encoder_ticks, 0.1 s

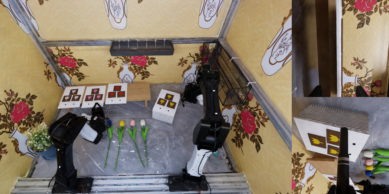R joints -11 106 114 -85 -24 97, 381 -308 248, 29 35 -89, -94 30 -19, 15. L joints -23 119 36 82 -40 -90, 446 235 106, 95 30 -3, 3 -1 100, 45. Camera -132 -97 878, 64 0 -76, -2 -100 -2
1926,3250,3348,1080,1774,3148,15,1789,3403,2454,2977,1589,1028,45

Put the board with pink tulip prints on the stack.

1926,3250,3348,1080,1774,3148,0,1790,3403,2455,2978,1591,1028,39
